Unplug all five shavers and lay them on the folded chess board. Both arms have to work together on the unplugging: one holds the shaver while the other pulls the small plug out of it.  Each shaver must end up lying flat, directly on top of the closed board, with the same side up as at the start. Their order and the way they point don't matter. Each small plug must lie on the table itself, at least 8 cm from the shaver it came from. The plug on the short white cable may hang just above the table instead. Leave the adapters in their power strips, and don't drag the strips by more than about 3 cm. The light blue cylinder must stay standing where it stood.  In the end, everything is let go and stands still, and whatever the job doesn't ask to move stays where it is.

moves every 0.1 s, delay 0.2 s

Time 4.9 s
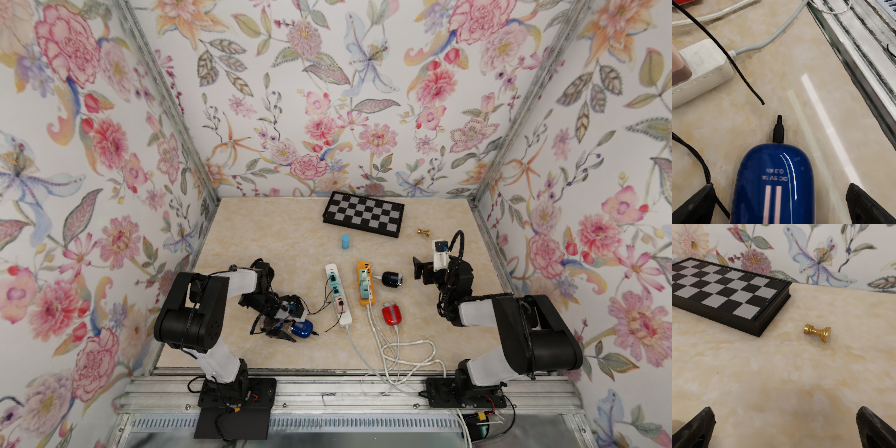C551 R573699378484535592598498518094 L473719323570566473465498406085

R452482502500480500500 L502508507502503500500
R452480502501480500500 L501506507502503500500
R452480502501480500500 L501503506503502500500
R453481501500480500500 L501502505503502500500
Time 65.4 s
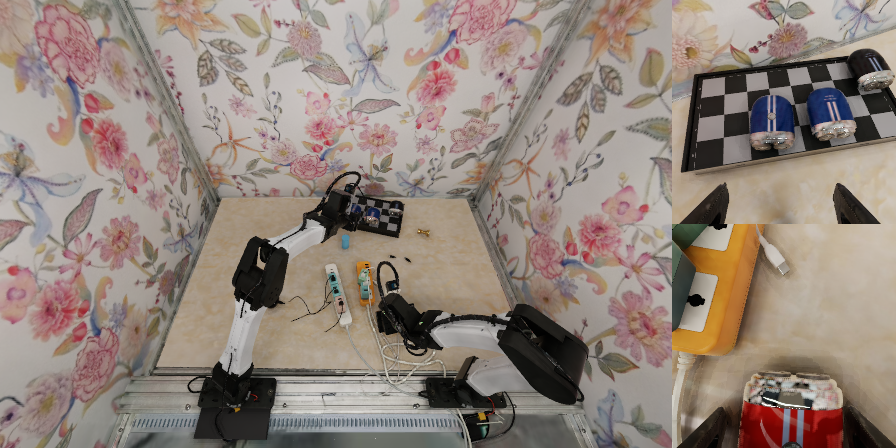C551 R542724338487581557598500522073 L511695411534560572590500457068

R502501499499501498480 L488472432514500493500
R502501499499500498489 L489471430514500493500
R503501498499500499492 L489475428513501494500
R502494499499500499492 L492479425512501494492
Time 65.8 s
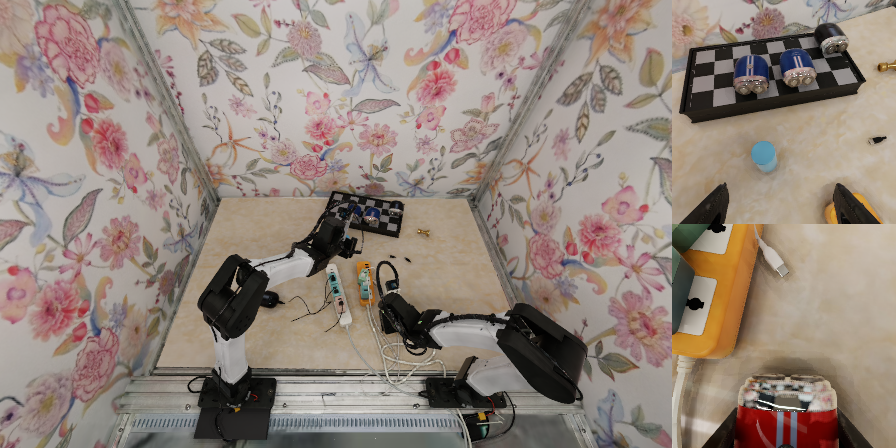C551 R543724338488581557598500521057 L508691386539553575588501453068

R502486499499500499492 L495483424511501495492
R511480501496509499490 L503488424510500495483
R518475505493517500490 L508494426510500495487
R530482504488528500490 L517505431510499495500
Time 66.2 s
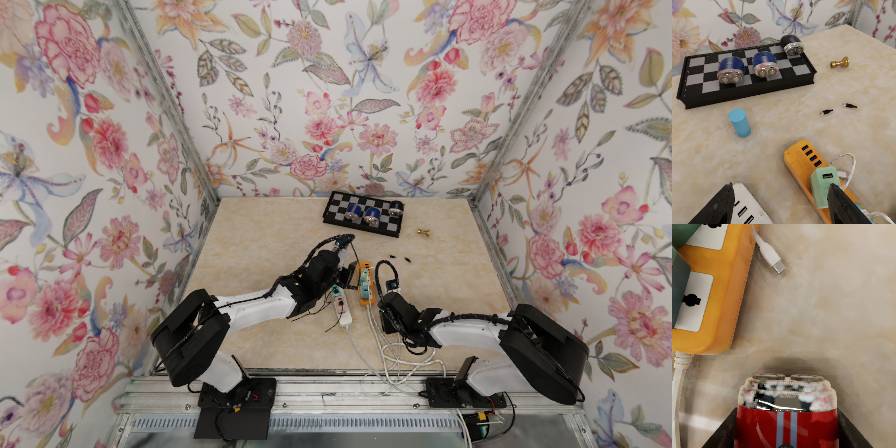C551 R543721338490583555598499520057 L510684358548542577584501446055

R541492499484536499490 L523513437510497495500
R549499487482540500490 L531520446510496495500
R552501479480542501490 L537524453510495494500
R547499473482539504490 L541529462510494493495
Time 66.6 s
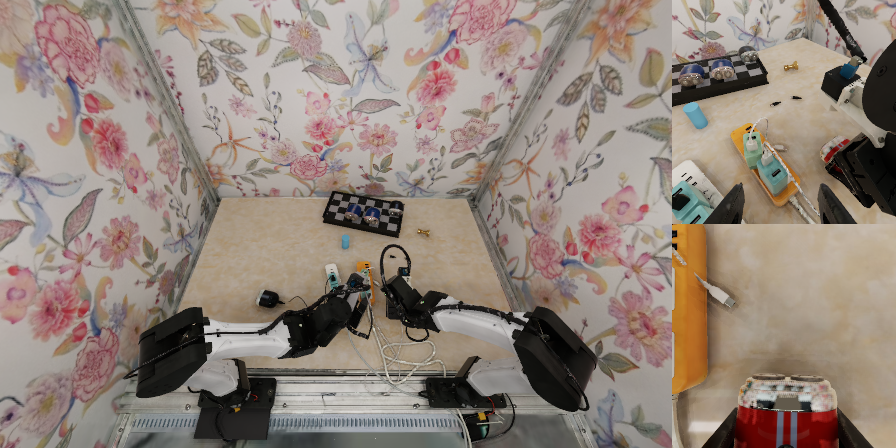C551 R553715342506588547599501487057 L522686332558533575579502438049

R540495472484536506490 L546525466511494491495
R526494475488526506490 L553519473511495488500
R516494479491519506490 L556517477511496487500
R506496485494510504490 L548516493509496489500
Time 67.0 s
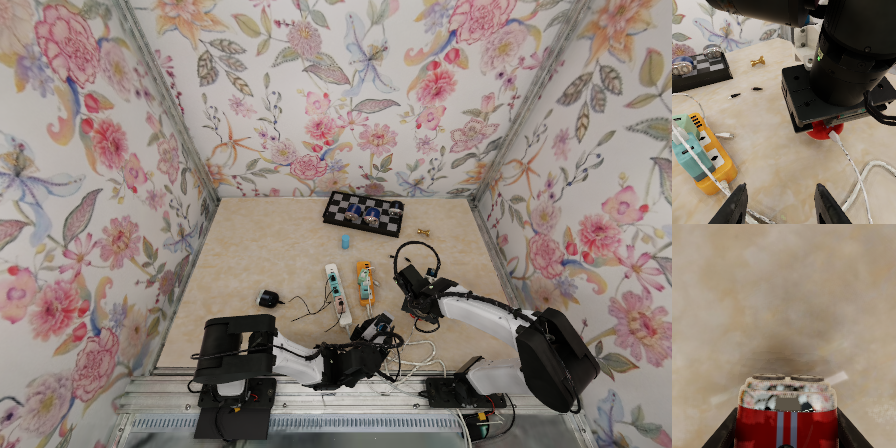C551 R567715337518594528587498451057 L540699317560525576577506436044

R502498490496505504490 L540517506507496492500
R499498494498502503490 L523511515505496495500
R498497496499501503490 L511508520504496498500
R498497497 L500507516503496501500
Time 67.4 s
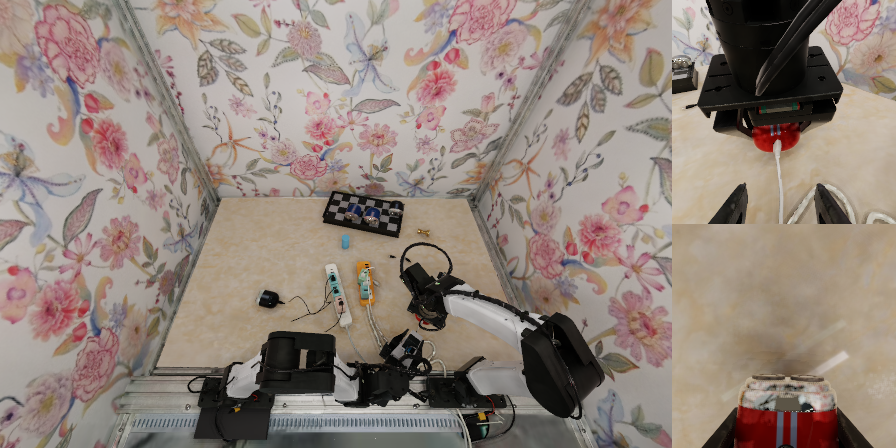C551 R569714334519596523583497444057 L558705314563514576577501436044

R498497497 L496509510502498503500
R498498498 L495511504502499504500
R499499498 L495513503501499505500
L495513503501499505500
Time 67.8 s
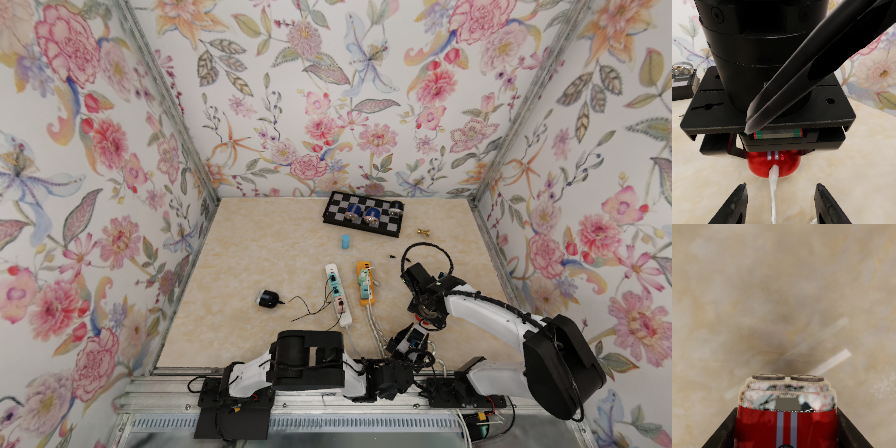C551 R568714333517596523583499444057 L559703317561510578579499438044

L494514503501499505500
L495513503501499505500
L495510502501499504500
L495506502
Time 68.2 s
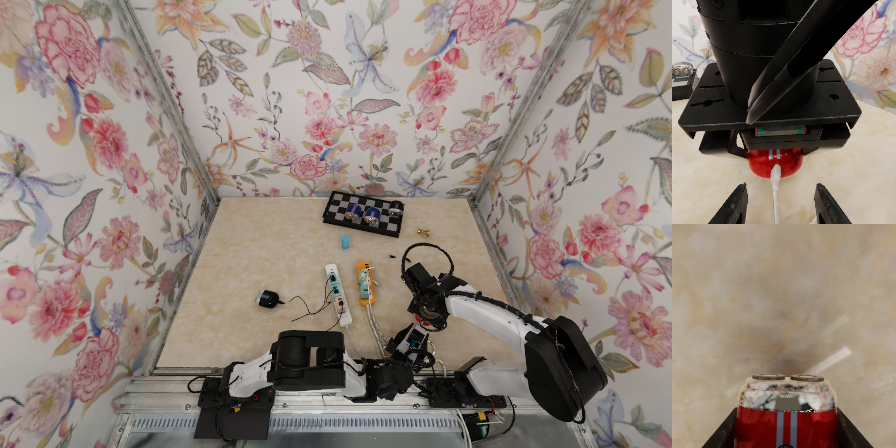C551 R568714333517596522582499443057 L559705317561511578579501438044

L496504501
L497503501
L498501501
L498501501
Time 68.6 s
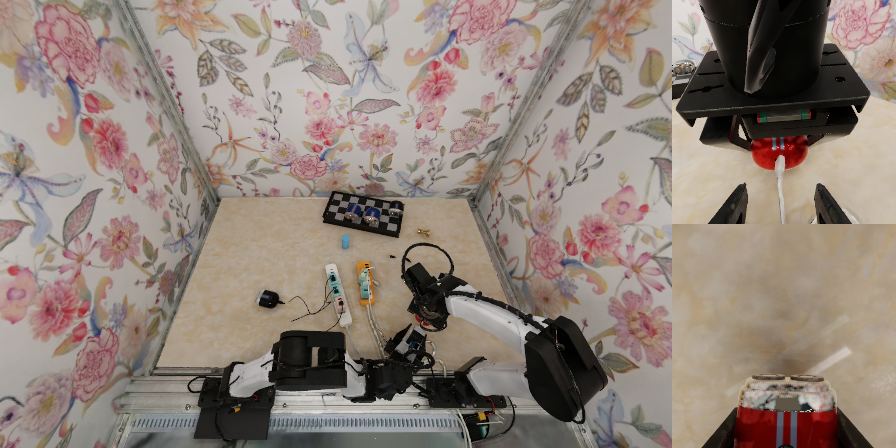C551 R568714333517596522582499443057 L558706318561512578579503438044

hold
hold
hold
hold
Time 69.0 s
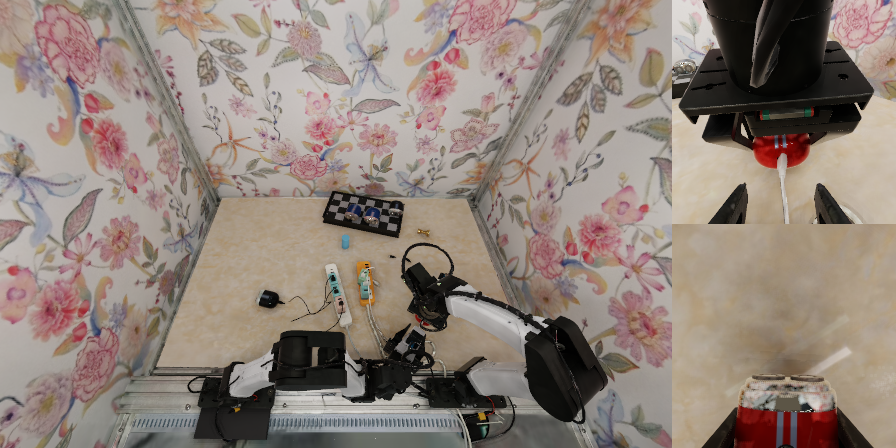C551 R568714333517596522582499443057 L558707318561512579579504439044

L503501503
L507501507500499499500
L511503512500498498500
L516502514500497497500
L515499512500498496500
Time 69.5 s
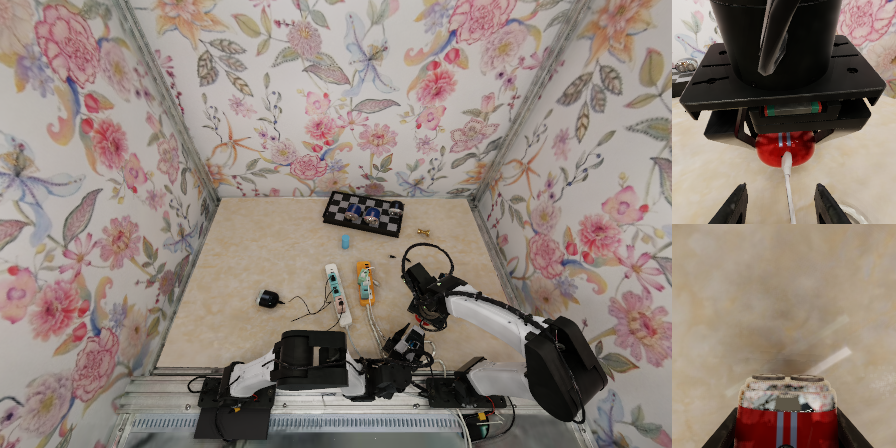C551 R568714333517596522582499443057 L558709320559513580580504440044

L512496509500498496500
L508494505500499497495
L506492502500500497495
L505493501500500497485
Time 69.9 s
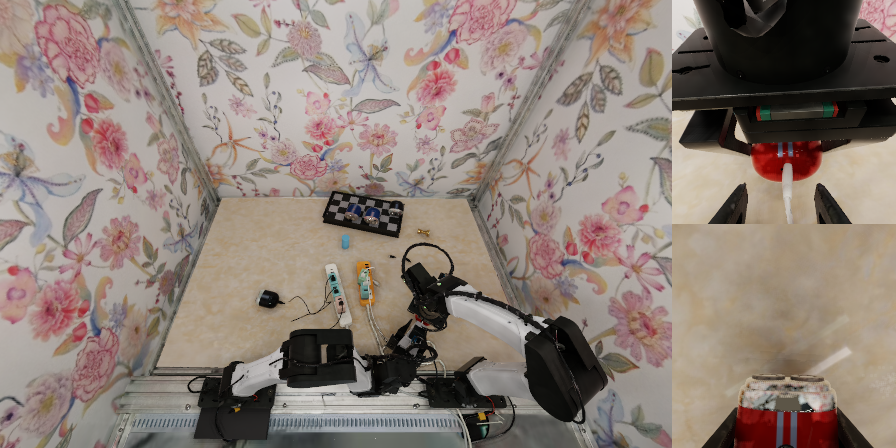C551 R568714333517596522582499443057 L561710323557512581581503442042

L505493501500500498488
L505493501500500498465
L504495501500500498471
L502497501500500499489
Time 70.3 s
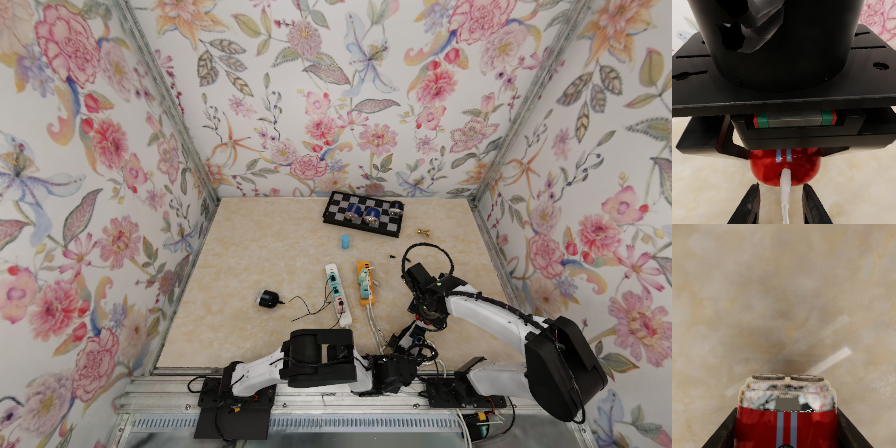C551 R568714333517596522582499443057 L562709323557511581581502442011

L502498500500500499495
R502502503 L500496497500500499495
R504503506 L497495493500500499495
R508506512 L492492486
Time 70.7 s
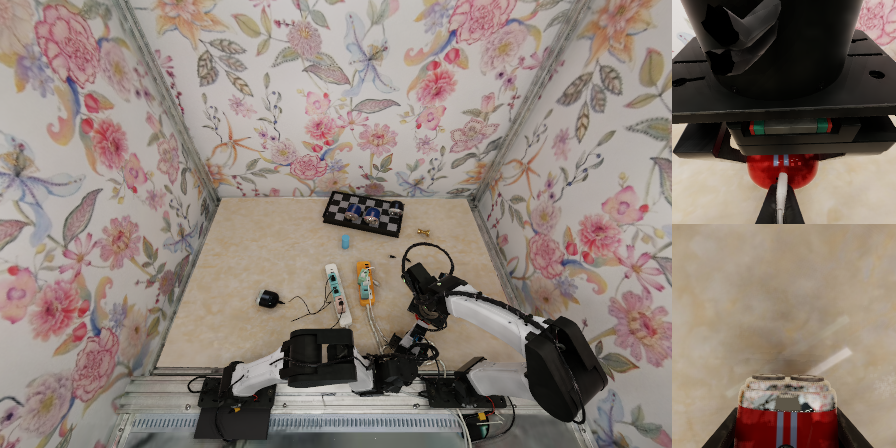C551 R569714333517596522582499443057 L562709323557511581582502442005

R513508518 L487489479
R516509523501499497490 L482487478
R521507527503499494490 L481483474
R514504520503498495490 L486484479
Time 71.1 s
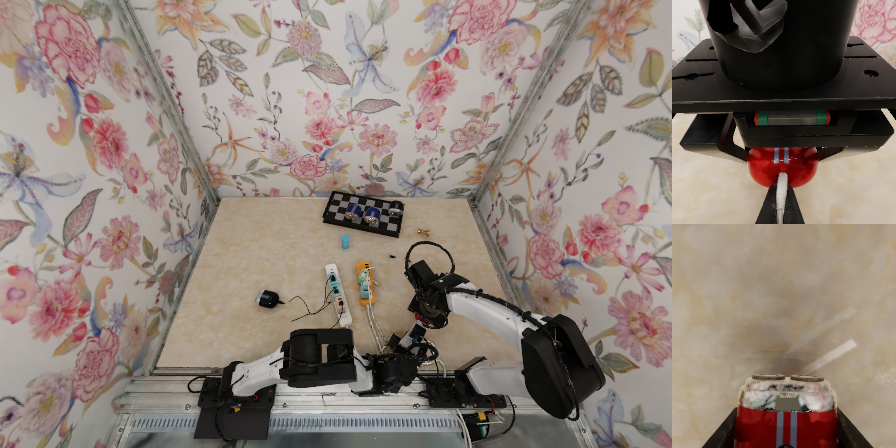C551 R570716335513597519581501441057 L560709321557511581582503442005

R506503515503496497490 L490485487
R502502510502497498490 L492488493
R502502507501498498490 L494489495
R502502504 L495490495
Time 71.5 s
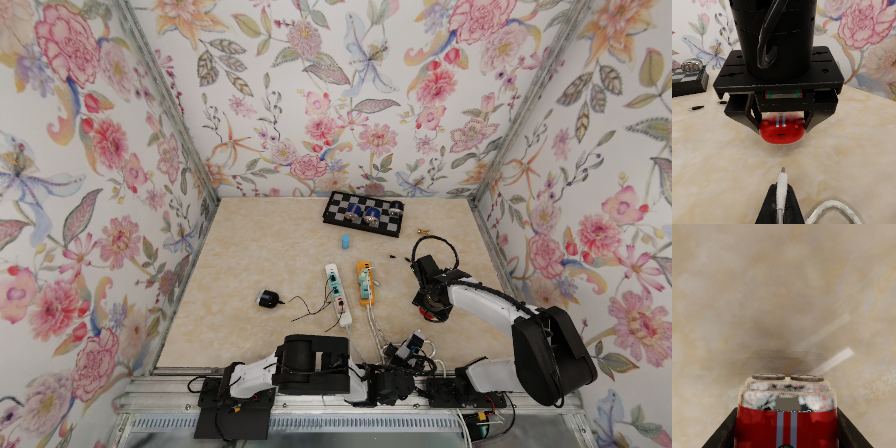C551 R573717339515596521581500442057 L557707316557511581582504442005

R502501504 L496490495
R502501504 L496490495
R502501504 L496490495
R501501503 L497491496
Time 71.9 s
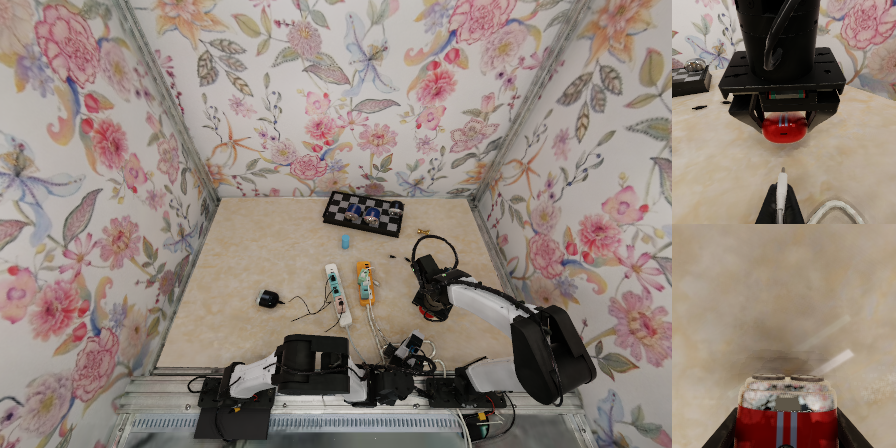C551 R573717340516596521582499442057 L557707316556511582582504443005

R501501502 L499494497
L500498497
L500501498
hold
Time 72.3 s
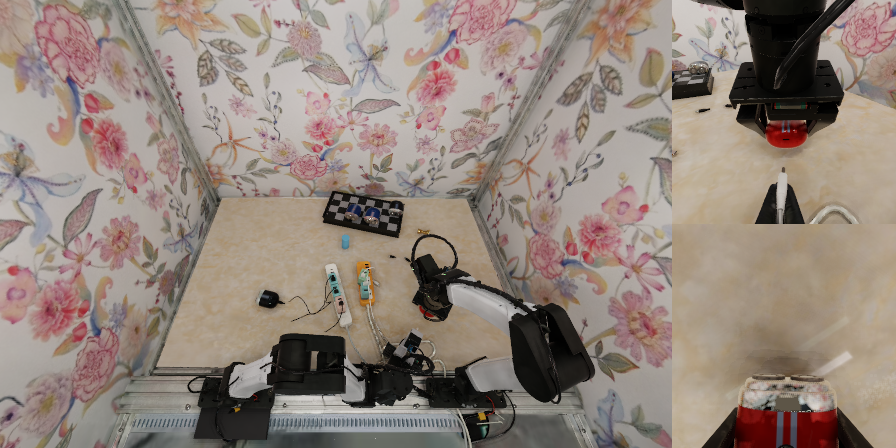C551 R574717341517596522582499443057 L556705316556510582582501443005

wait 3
R497497509500499500490 L498504502497501503495
R495494518 L496508505494500505495
R489488540502497499490 L494516511486501511495
R485484556503495498490 L494526515479502516495
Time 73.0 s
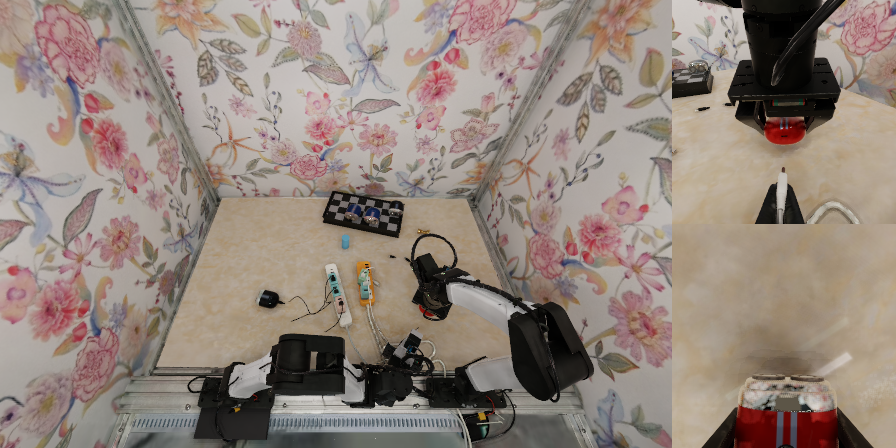C551 R573716343517596522582499443057 L555705316556512582582501443005

R482483568504493497490 L496531522473502521495
R482483573505492496490 L500534525470501524495
R483485572505491495490 L502538519472501523495
R484487572505490494490 L499542512474502522495
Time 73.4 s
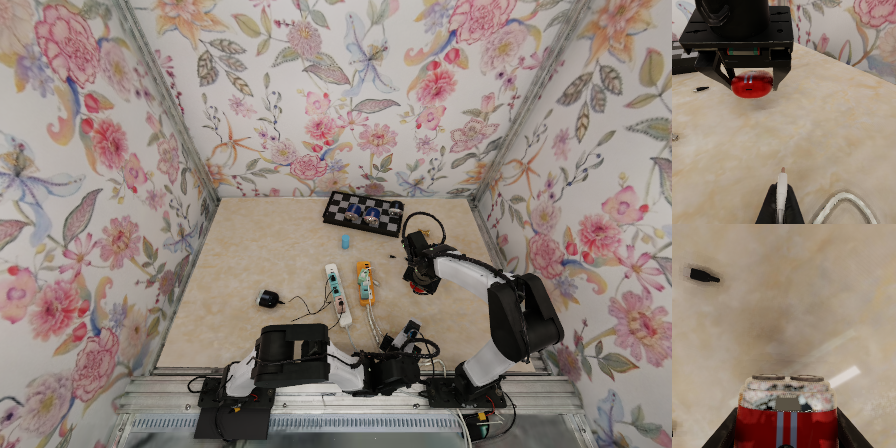C551 R567711366517594529585501447057 L555707322553535577582500443005

R484487572506489493490 L494544503481502517495
R484486571506488493490 L493543499488502513495
R483483570507487493490 L494538498493501509495
R483481570508486493490 L496532499495501508495
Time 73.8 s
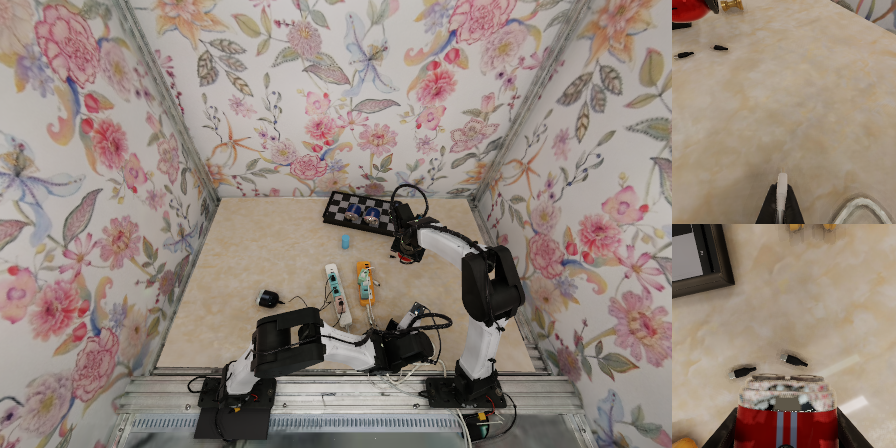C551 R560706392517590539590502456057 L556713325548555568582499443005

R484483567509486493490 L497524500497501506495
R485486564509485493490 L497520501497501505495
R491506548505488494490 L498518502498500505527
R496524536503491495490 L498518502498500505527
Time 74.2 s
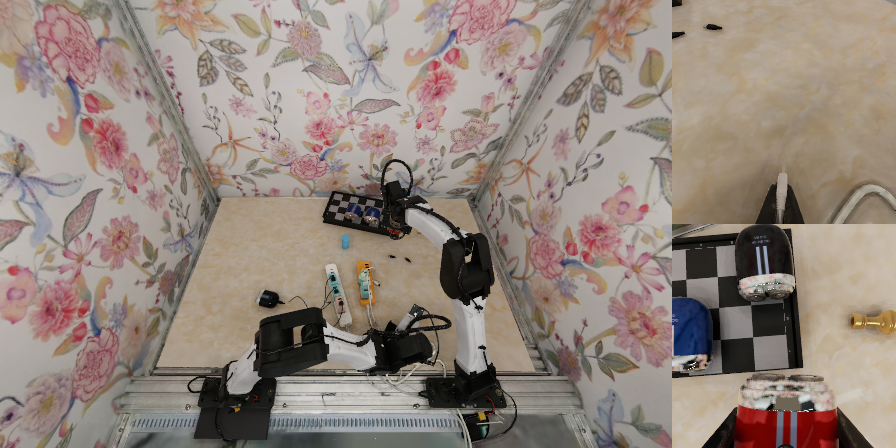C551 R553699417516584552595502468057 L555716325547558567582500442005

R500536520500495497490 L496507500499500504520
R500537516500497499490 L495491497
R498524513502498500490 L480472490498505501500
R496514511504498501490 L465458484497511502500
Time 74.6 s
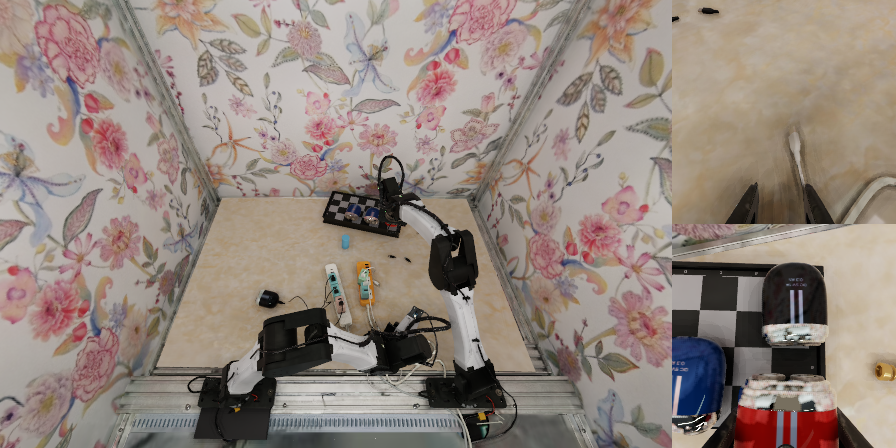C551 R554709425516584552597497475057 L554720324544561566581503442030

R495505509504499502490 L446452481495518503500
R496504506503499502490 L439454483495523504500
R497505504 L431469487495527507500
R497505503 L428482487495529511500
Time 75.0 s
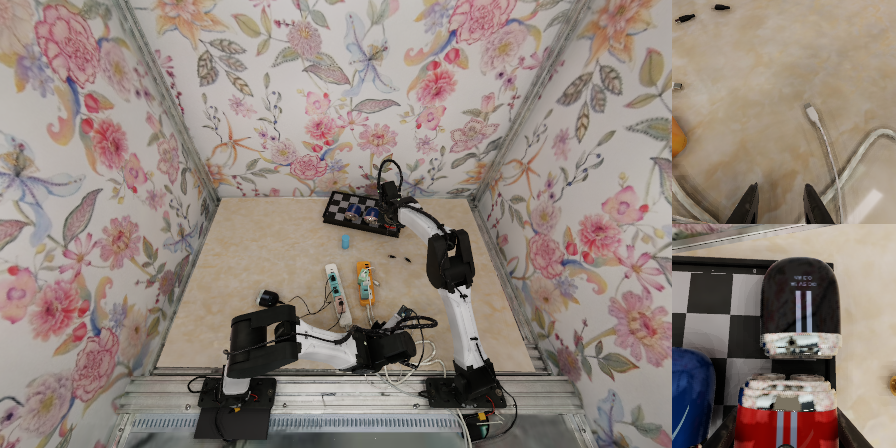C551 R554711427516582554597498475057 L538709320550566557574502433030

R497506502 L426489487495531512512
R497506502 L427491488496532513512
R497506501 L426496492496531513516
R498506500 L426500495497531513510
